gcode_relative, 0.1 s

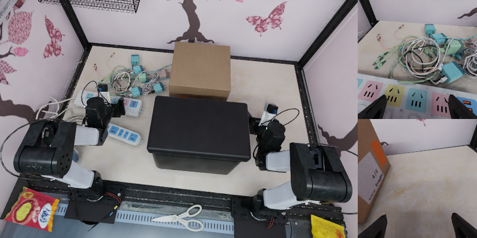R 367 -298 82, 95 3 -32, 0 -99 -11, 83. L 379 320 72, 90 6 -43, 8 -100 3, 83. Camera -82 0 841, 46 3 -89, 10 -99 2

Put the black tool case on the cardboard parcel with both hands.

T1 G91 G1 X-3.0 Y0.6 Z3.5 A-0.1 B0.1 C2.0 S67.2
T2 G91 G1 X-1.1 Y-8.2 Z5.0 A-0.8 B-0.8 C-3.1 S67.6
